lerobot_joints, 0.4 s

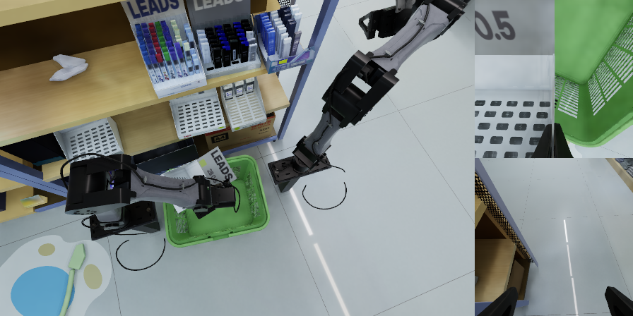R joints -64 90 96 -62 -48 -49, 273 -583 647, 84 0 -54, 0 -100 1, 92. L joints -100 105 51 -43 -10 -26, -9 62 303, 21 10 -97, -94 -24 -23, 3. Camera -207 -16 1168, 34 -10 -94, -30 -96 0
{"right_j1.pos": -64.4, "right_j2.pos": 90.0, "right_j3.pos": 95.9, "right_j4.pos": -61.6, "right_j5.pos": -48.5, "right_j6.pos": -49.4, "right_grip.pos": 100, "left_j1.pos": -100.5, "left_j2.pos": 105.0, "left_j3.pos": 50.7, "left_j4.pos": -42.9, "left_j5.pos": -10.0, "left_j6.pos": -26.0, "left_grip.pos": 4}

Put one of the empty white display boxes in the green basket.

{"right_j1.pos": -64.4, "right_j2.pos": 90.0, "right_j3.pos": 95.9, "right_j4.pos": -61.6, "right_j5.pos": -48.5, "right_j6.pos": -49.4, "right_grip.pos": 100, "left_j1.pos": -103.5, "left_j2.pos": 123.4, "left_j3.pos": 54.3, "left_j4.pos": -38.1, "left_j5.pos": -1.8, "left_j6.pos": -15.4, "left_grip.pos": 1}
